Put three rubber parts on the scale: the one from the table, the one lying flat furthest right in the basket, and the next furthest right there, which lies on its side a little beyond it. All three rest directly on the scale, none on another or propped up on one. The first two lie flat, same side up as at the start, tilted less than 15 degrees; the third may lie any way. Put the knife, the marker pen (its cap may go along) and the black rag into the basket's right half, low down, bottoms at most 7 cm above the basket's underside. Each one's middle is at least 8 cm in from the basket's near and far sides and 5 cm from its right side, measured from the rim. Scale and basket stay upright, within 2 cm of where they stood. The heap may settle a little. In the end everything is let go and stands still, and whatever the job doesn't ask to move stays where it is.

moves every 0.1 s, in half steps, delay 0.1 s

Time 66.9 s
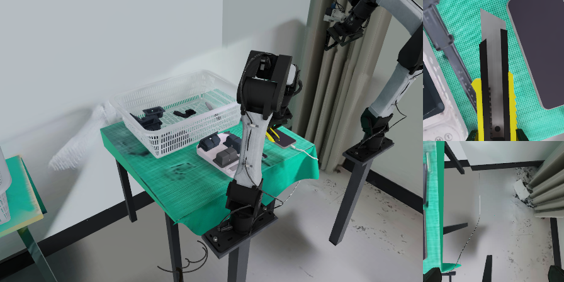C535 R612598539473588539583501555092 L544644476489593534595499531031

L421346568534500500490
L397370589531502503490
L385400609525506506490
L389430616517510506490
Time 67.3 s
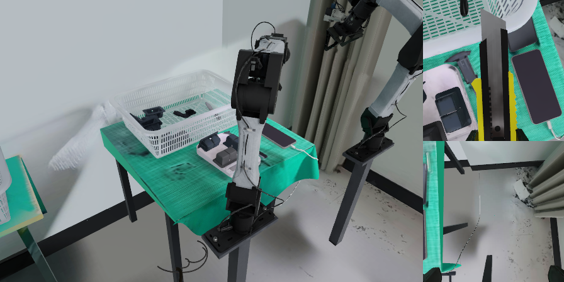C535 R612598539473588539583501555092 L532624487489587548594493534031

L394472623504514504490
L396496626497516503490
L399522623491516503490
L402538620489516503490
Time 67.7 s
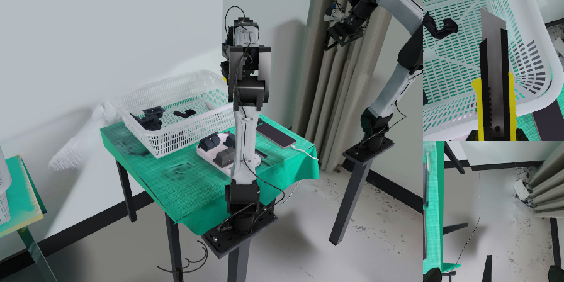C535 R612598539473588539583501555092 L512621508488586549594494534031

L412572602484514501490
L420596589484514501490
L440622556484512501490
L456634532487512501490
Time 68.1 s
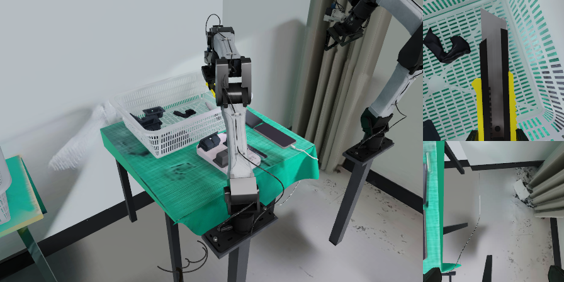C535 R612598539473588539583501555092 L496636524489592538595498532031

L476626507490510498490
L487624490489508500490
L493612482490506498490
L496588482494504500490
